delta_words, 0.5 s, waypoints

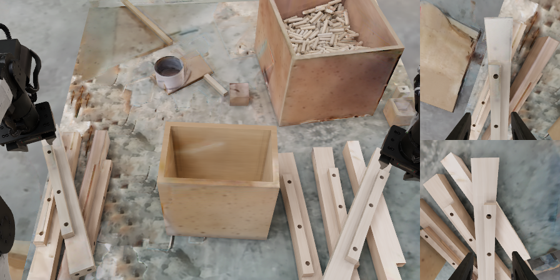R 370 719 466, -1 99 15, 87 8 -49, 44. L -357 713 527, -8 98 16, 93 1 37, 45. Camera 882, 0 80 60, 100 0 0

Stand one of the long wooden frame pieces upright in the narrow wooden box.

R right 3 down 20 away 19 cw 1 tipright 1 close 1 L left 3 down 20 away 23 ccw 1 tipleft 1 close 1
